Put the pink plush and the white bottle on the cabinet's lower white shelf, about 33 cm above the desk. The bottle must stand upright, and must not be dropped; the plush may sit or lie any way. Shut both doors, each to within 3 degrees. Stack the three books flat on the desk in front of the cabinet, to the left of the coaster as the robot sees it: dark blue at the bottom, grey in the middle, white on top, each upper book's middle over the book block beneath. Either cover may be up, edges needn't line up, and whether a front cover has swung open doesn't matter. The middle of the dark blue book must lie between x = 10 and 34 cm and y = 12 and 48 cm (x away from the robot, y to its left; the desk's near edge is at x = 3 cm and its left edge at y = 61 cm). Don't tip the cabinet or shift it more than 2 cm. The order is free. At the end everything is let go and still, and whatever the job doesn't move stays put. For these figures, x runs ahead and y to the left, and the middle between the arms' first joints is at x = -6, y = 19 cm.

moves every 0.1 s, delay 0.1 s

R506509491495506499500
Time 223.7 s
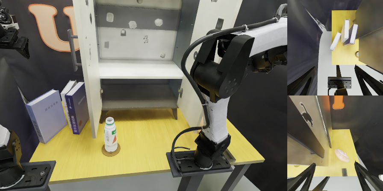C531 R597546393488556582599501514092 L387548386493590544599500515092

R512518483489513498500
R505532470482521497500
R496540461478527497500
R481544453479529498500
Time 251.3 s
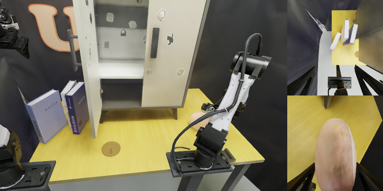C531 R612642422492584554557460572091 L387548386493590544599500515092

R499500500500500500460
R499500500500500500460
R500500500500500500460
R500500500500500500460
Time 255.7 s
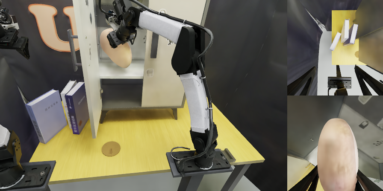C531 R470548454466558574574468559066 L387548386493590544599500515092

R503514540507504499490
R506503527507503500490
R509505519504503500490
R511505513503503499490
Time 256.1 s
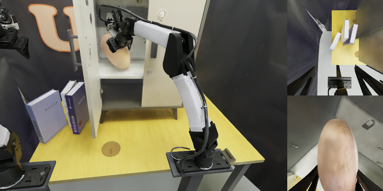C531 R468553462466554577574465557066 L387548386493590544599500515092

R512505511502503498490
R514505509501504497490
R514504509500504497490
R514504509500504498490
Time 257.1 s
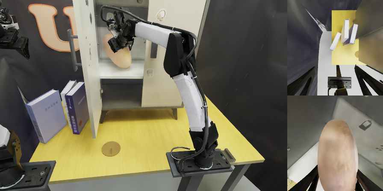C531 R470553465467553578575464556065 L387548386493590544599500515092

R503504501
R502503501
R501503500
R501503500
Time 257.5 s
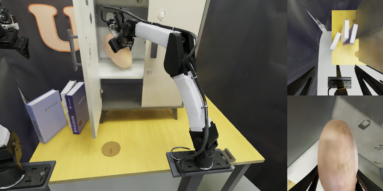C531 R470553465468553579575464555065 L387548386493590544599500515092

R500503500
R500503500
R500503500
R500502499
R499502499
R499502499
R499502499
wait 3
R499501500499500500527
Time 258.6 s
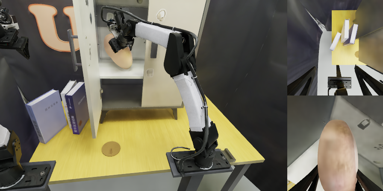C531 R471553465469553579575463554065 L387548386493590544599500515092

R499501500500500500527
R499500500500500500522
R494490501503499503500
R493486500503499504500
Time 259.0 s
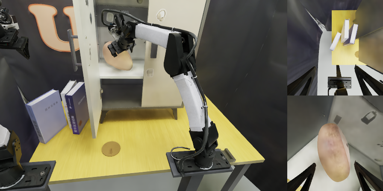C531 R472557465472557577575463555091 L387548386493590544599500515092

R494486500503499504500
R498482491503498503500
R501478482503498502500
R511471465
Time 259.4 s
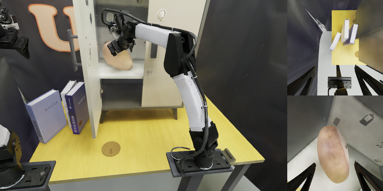C531 R472557465471556578575463555091 L387548386493590544599500515092

R518458450502499502500
R522445433503500504500
R525444424503500505500
R529462420499502505500 L509511500499502496500
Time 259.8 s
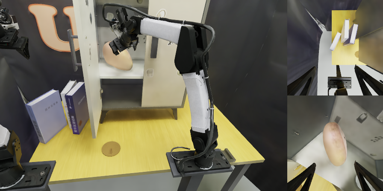C531 R478547448470556577575464555091 L387548386493590544599500515092

R531481421496504505500 L517522501499504493500
R543498431491505507500 L530539500498507487500
R553505440488505509500 L541547500498509482500
R566508456489507511500 L550553498498510479500
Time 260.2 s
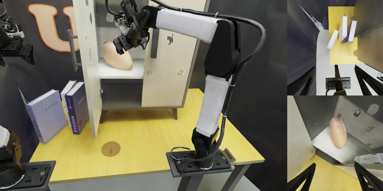C531 R490545424471561574578470555091 L392559386503591541599492510092

R569509465491507513500 L554556498498511477500
R574517479493508513500 L557557496497511475500
R571524487494507513500 L558557495497511474500
R566531490495505513500 L561551493497510475500
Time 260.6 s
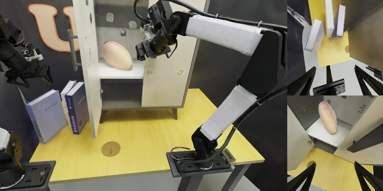C531 R516550417474562574588484545091 L408580386527589536596471500092

R560537488495503513500 L563546490498510477500
R548536485497500511500 L557528489498506482500
R538531485498497510500 L550513487497503487500
R517518487499494506500 L532501491498500492500
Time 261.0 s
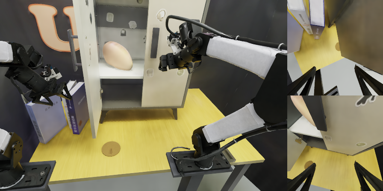C531 R538562415475561575594497533091 L425593384545584531589456491092

R501508490500492504500 L517499494499498494500
R492501492501492502500 L507500496499498496500
R495500493501494501500 L505501496499499497500
R496500494501496500500 L505500497
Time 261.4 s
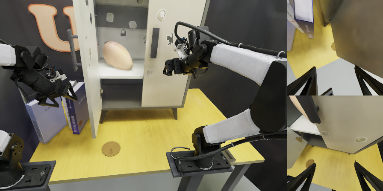C531 R539564414470561573593501537091 L428593383547583532588453493092

R497500494501497500500 L505500497
R498501496 L505500497
R498501497 L503500498
R499501499
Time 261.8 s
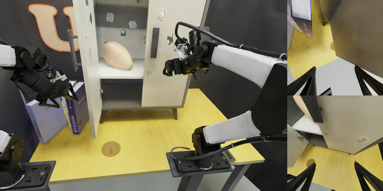C531 R539564413469561573592501539091 L429593382548582531587452493092

hold
hold
hold
L510498500500500500469
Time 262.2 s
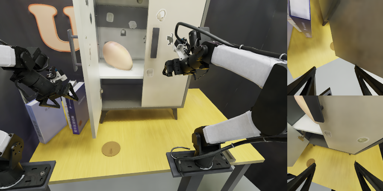C531 R539564412468561573592500539091 L429593382548582531587451493092

L521495499500500500469
L531494499499499500485
L534496500499496501500
L535499504501491500500
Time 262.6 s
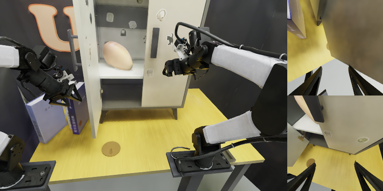C531 R539564412468561573592500539091 L441591381552580530585450487061

L533501506503485500500
L536504509504480499500
L540505513505477498500
L542506521507474498500
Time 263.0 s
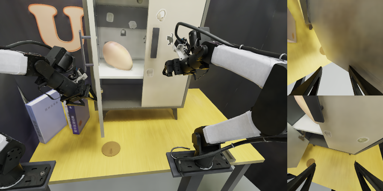C531 R539564412468561573592500539091 L457589383552574542584448488061

L542509528507472499500
L539511537509469501500
L536506546512468503500
L530495554515469503500
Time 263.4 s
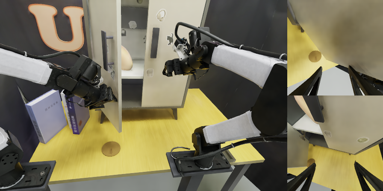C531 R539564412468561573592500539091 L475595389543570557585447501061

L524488555516471502500
L512487547514476502500
L506487539512480502500
L503488532510484503500
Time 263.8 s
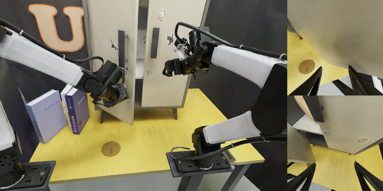C531 R539564412468561573592500539091 L484595401529564571584448512061

L505489528509487502500
L505490527509488502500
L505490527508488502500
L504490527508489503500
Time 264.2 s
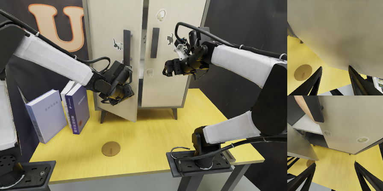C531 R539564412468561573592500539091 L486594407522560577584448516061

L504490527508489503500
L503491527508489503500
L504491529508489503500
L507491533508489503500
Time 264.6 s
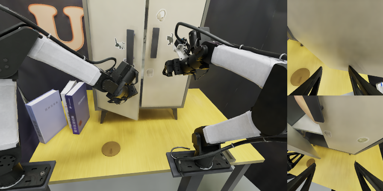C531 R539564412468561573592500539091 L488594410515557581585451519060

L508491539509488502500
L501484522507491501500
L491477500503494501500
L462473489496497505500
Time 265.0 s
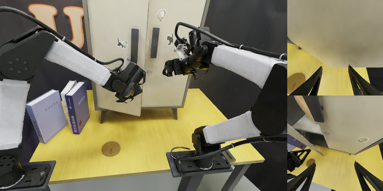C531 R539564412468561573592500539091 L490594414509556582586454523060

L443466489492500505500
L428471494488504506500
L420482501485506509500
L420494502482510511500
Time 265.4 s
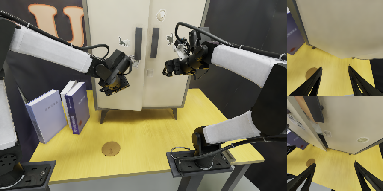C531 R539564412468561573592500539091 L469585411505567574588462528060

L424498500481513511500
L427499502481515510500
L430499504481517510500
L440498516482520510500
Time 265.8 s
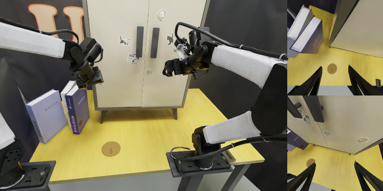C531 R539564412468561573592500539091 L441588410501584554593480530060

L450492530485522509500
L458499541486524509500
L461508542485524510500
L467511543487524509500
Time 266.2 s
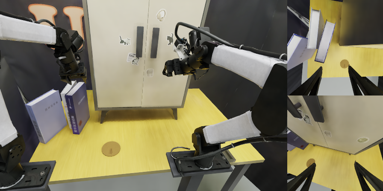C531 R539564412468561573592500539091 L425588419502594535598492516060

L472511543489523507500
L481517539492520505500
L486523536495516504500
L491517523497511503500
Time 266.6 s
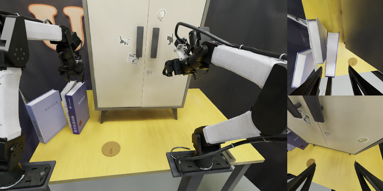C531 R539564412468561573592500539091 L420594432503597524600498498060

L492509512499506503500
L491500507500503502500
L491497507
L491497507
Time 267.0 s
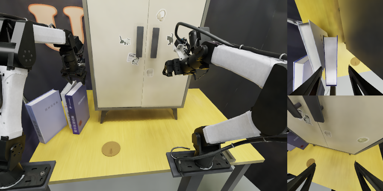C531 R539564412468561573592500539091 L420596433503598522600498493060

L491498506
L492501505
L494503502
L497502501
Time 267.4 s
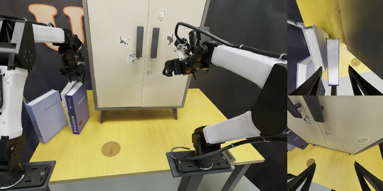C531 R539564412468561573592500539091 L419596435503597522600499492060

hold
hold
hold
hold
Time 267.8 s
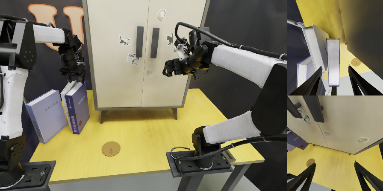C531 R539564412468561573592500539091 L418596435503597522600499492060

hold
L499508502
L500515503
L500522505
L500528501
L500533498497500501500
L500534497496500501500
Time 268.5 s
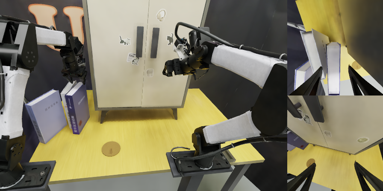C531 R539564412468561573592500539091 L419601439503597525600499492060

L500533497496500500500
L500532498497500500500
L500532497497500500500
L500531496497500500500
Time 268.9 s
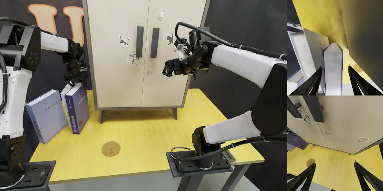C531 R539564412468561573592500539091 L419608441503597525600499492060

L500524494496500500500
L500517493496500500500
L500511493
L500509493
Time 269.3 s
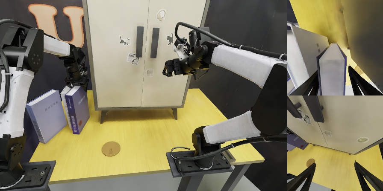C531 R539564412468561573592500539091 L419612441503597524600499492060

L500508494
L500508493
L500508494
L500506495
L500503498
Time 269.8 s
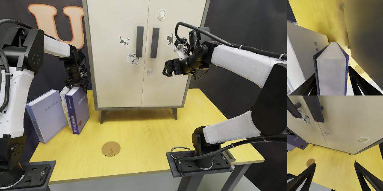C531 R539564412468561573592500539091 L419614439503597522600499492060

hold
hold
hold
L498500500500500500460
